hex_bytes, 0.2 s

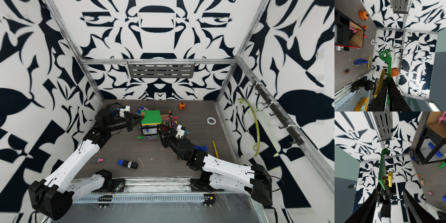R -28 581 351, -65 1 76, -12 99 -12, 52. L -133 550 403, 89 16 44, 13 -99 9, 6. Camera 891, 1 77 63, 100 -1 0

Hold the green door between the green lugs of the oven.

81D80E8537EC7F27E16E4800800800800800800FFF
